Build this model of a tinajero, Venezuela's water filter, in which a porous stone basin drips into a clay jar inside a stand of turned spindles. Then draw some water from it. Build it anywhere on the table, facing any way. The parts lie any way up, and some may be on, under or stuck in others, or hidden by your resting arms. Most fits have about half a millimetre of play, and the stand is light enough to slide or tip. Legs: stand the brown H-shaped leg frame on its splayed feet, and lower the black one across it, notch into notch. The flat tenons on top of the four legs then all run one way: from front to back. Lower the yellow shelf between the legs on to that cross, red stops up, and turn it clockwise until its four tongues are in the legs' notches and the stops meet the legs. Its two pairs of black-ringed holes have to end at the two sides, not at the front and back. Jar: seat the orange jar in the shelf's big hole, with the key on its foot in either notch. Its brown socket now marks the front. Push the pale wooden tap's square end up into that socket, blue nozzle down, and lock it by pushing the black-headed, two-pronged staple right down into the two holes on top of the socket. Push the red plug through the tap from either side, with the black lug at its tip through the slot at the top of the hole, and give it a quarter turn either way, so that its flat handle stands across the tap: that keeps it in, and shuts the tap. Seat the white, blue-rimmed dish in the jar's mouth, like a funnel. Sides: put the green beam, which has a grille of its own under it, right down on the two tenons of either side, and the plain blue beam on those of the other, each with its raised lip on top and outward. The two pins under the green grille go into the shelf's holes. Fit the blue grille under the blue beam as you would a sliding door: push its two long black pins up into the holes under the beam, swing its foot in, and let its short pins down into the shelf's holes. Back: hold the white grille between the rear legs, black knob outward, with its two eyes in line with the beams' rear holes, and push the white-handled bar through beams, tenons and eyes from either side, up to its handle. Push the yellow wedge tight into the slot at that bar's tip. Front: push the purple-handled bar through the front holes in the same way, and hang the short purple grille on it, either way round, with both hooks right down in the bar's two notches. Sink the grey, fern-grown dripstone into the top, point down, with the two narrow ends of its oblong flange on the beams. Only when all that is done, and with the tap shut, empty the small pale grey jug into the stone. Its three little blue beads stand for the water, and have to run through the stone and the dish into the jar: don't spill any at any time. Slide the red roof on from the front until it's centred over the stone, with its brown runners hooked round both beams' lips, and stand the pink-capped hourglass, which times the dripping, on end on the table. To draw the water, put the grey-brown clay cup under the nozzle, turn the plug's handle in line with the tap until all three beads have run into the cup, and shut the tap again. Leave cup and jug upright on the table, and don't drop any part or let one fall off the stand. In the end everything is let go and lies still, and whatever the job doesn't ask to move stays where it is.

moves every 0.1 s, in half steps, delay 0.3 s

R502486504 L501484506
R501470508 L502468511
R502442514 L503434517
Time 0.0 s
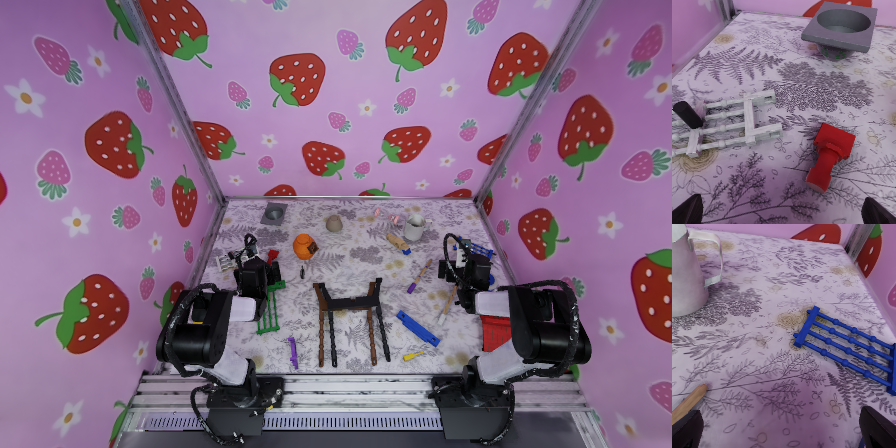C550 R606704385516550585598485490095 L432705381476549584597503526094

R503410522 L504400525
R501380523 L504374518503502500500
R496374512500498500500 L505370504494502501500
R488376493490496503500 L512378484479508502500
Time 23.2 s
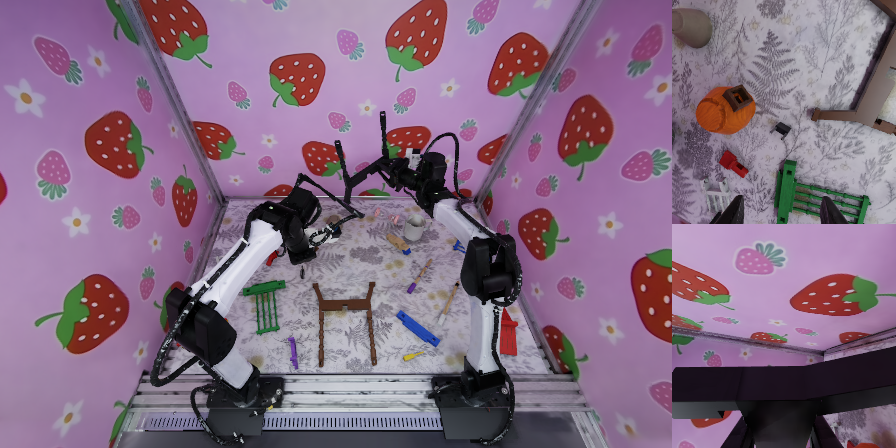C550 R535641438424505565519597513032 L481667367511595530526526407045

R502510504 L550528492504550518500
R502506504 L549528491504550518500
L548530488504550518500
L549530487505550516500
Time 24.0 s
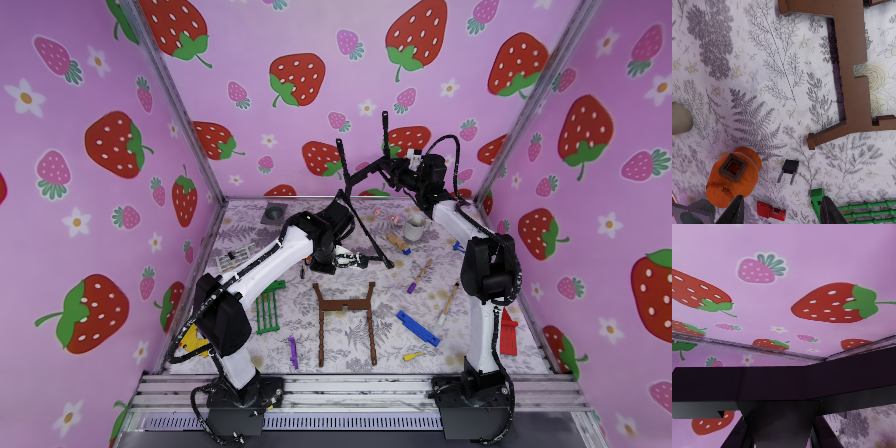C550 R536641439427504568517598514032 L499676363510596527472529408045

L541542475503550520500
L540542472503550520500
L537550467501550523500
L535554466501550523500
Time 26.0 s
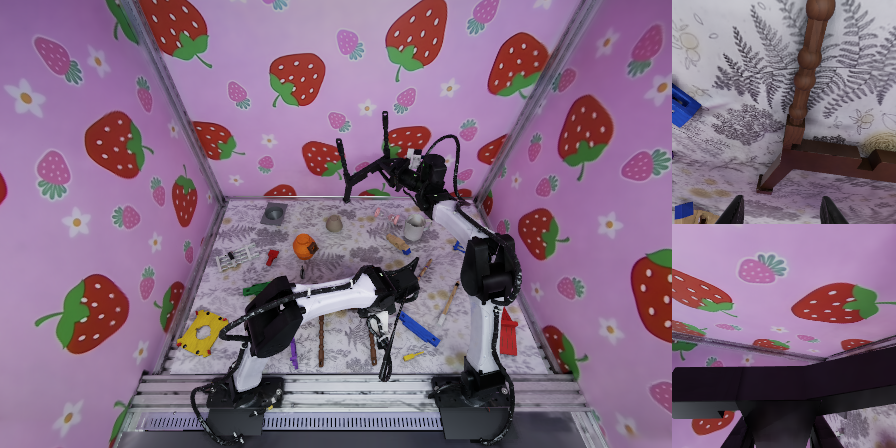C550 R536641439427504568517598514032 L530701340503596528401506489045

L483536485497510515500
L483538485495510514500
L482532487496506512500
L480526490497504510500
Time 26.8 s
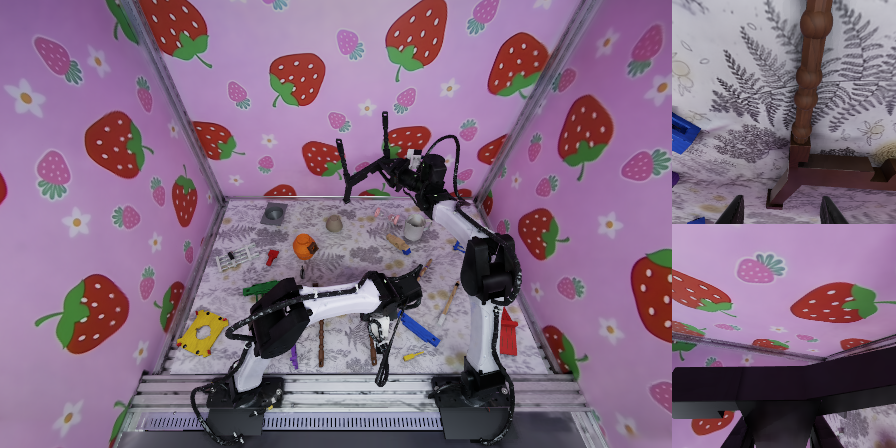C550 R536642439427504568518598513032 L531705339502596528400504496045

L482516491496502509500
L488510493498500506500
L489506494
L492504497
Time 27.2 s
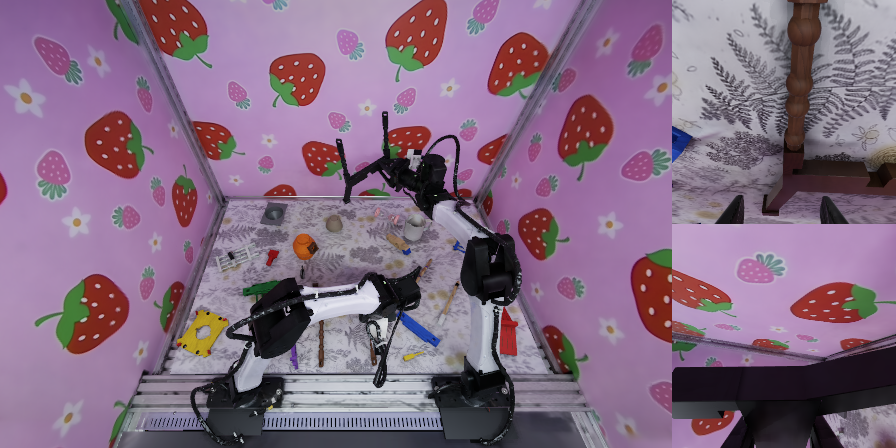C550 R536642439427504568518598513032 L530706338501596528400502497045

L497500498
hold
hold
hold
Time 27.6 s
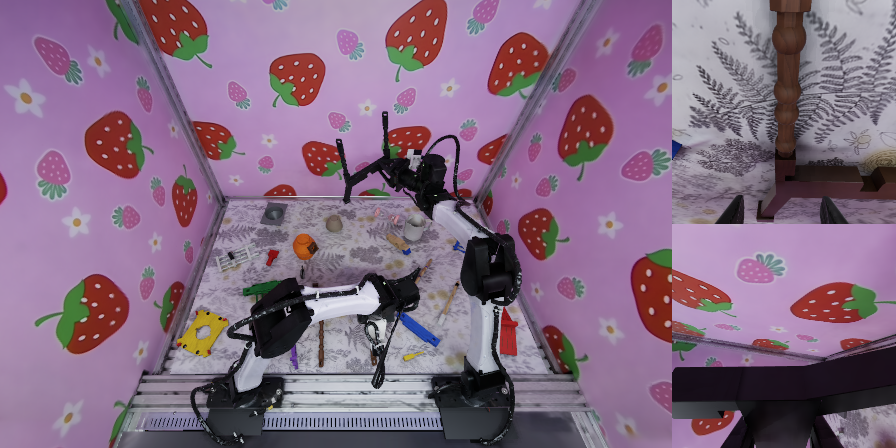C550 R536642439427504568518598513032 L528707338499596527400500497045

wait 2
L498512509
L497524515
L497524515
L499526514502500497500
L503522517
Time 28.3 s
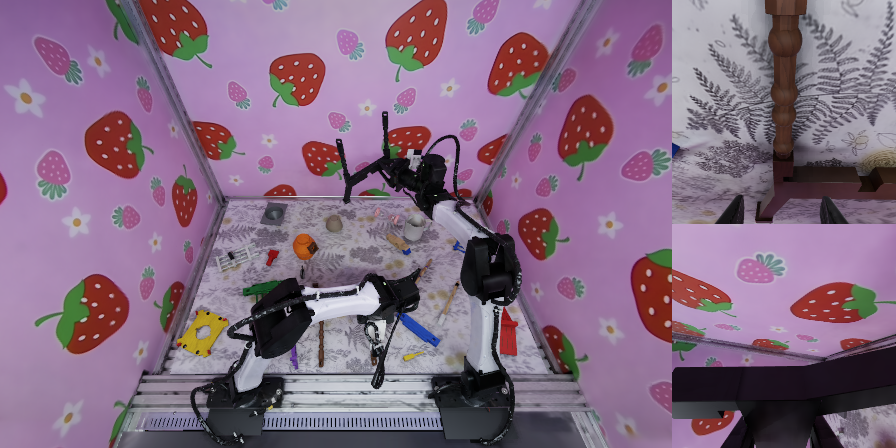C550 R536642439427504568518598513032 L528708337498596527400499497045

L503522520
L504516518
L504516518
L504516515
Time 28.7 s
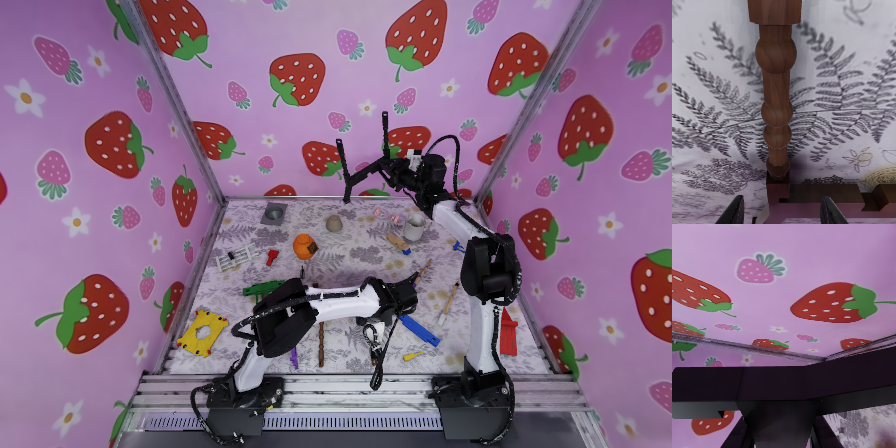C550 R536642439427504568518598513032 L527712338498596527400498497045

L504518515
L501520516
L501516516
L501510513
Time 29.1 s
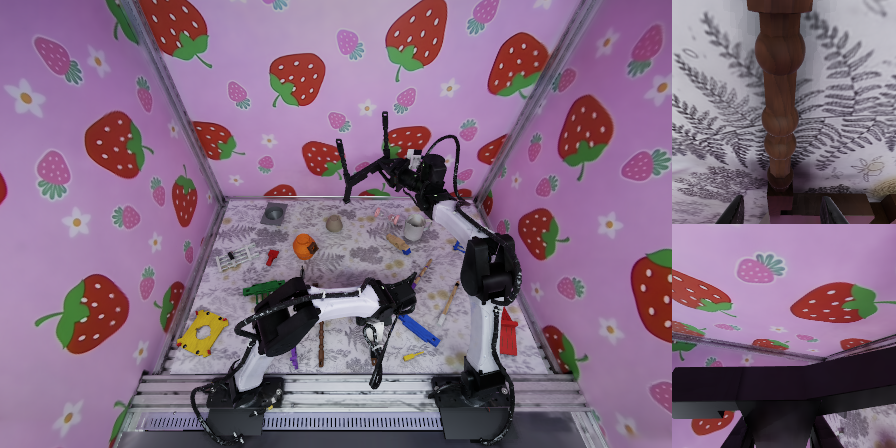C550 R536642439427504568518598513032 L528715339498596527400499497045

L503504512
L502502511
L500502510
L500502510
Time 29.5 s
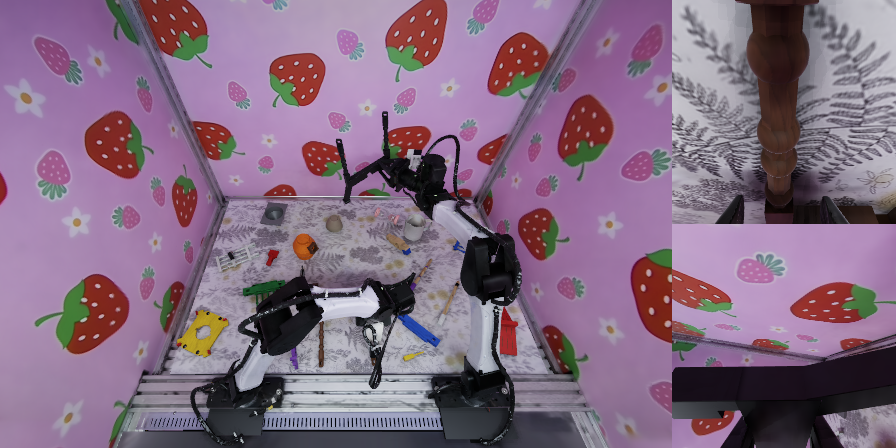C550 R536642439427504568518598513032 L528717339498596527400499497045

L500502507
L501500506
hold
L500500500500500500460
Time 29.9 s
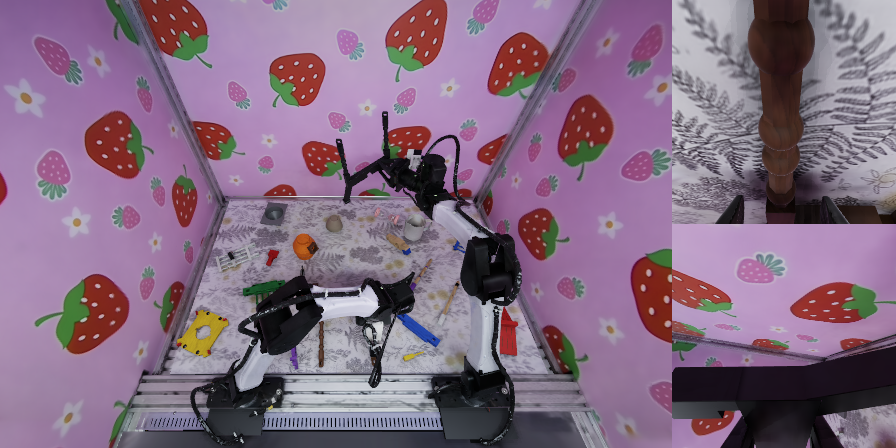C550 R536642439427504568518598513032 L528717340499596528400500497045

L500500500500500500460
L500500500500498500477
L498500499500498500485
L498500499499498502485
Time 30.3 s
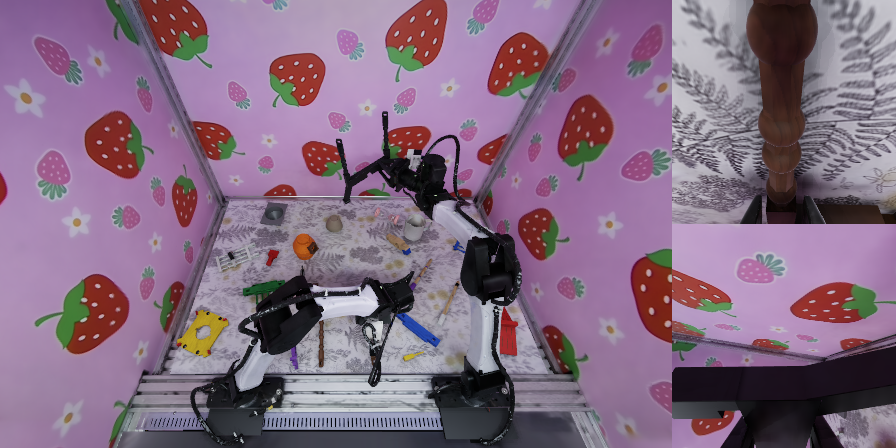C550 R536642439427504568518598513032 L528717341500596528400500497015

L498500499499500502485
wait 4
L498484499
L498468499
L499452502
L502440504
L509432519504496495490
L513430529506494492490
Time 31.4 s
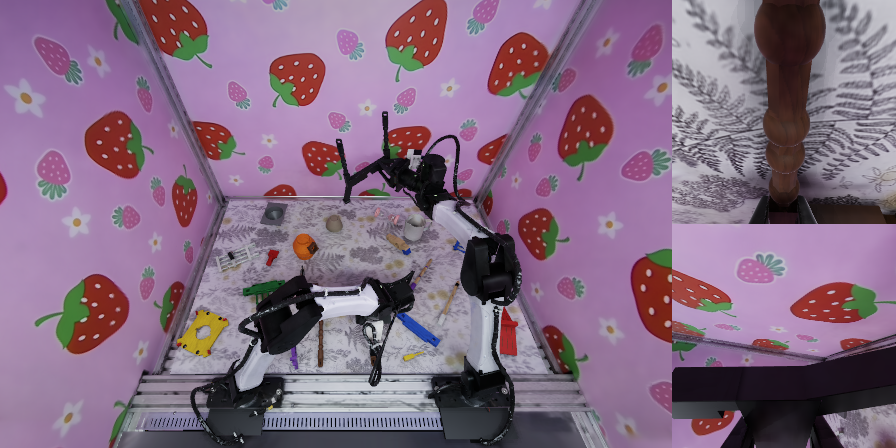C550 R536642439427504568518598513032 L527716340498597525400499497016

L514422545507486488490
L517414555508482486490
L515406561507472480490
L514404562508466476490
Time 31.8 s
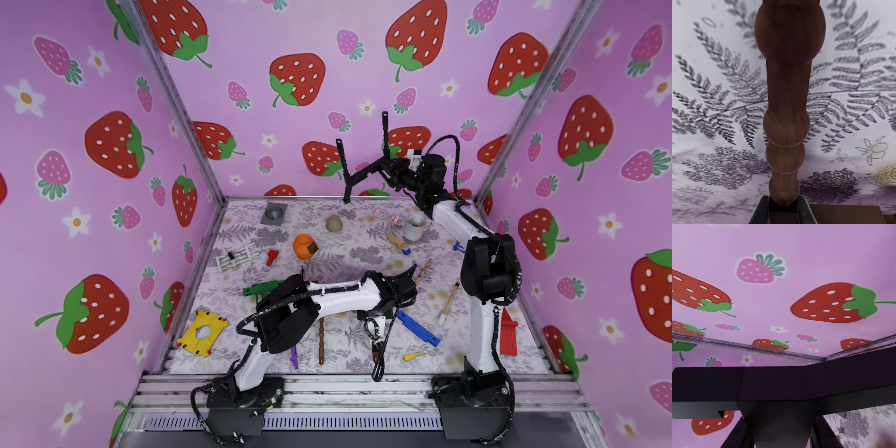C550 R536642439427504568518598513032 L529710342499597524400500495016

L506408556506460475490
L502410554506458472490
L503412550505458469490
L502412548507456468490
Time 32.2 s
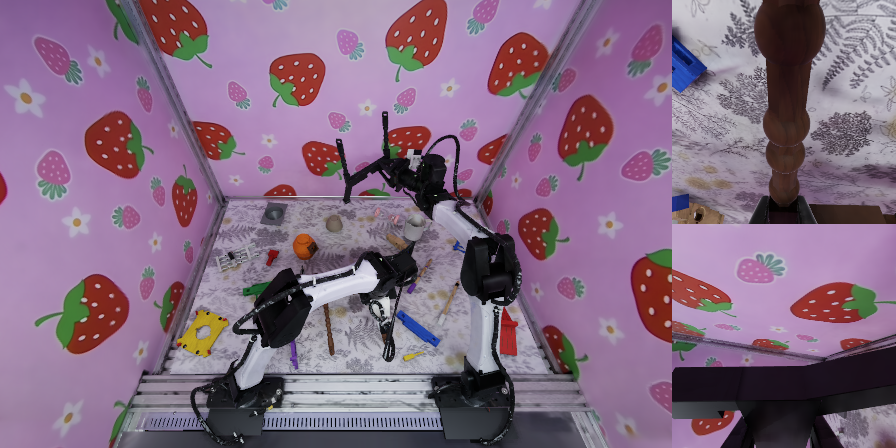C550 R536642439427504568517598513032 L531698352505596526403511479016

L504410548507456463490
L504404548510456460490
L504400548509456457490
L506390549512456454490
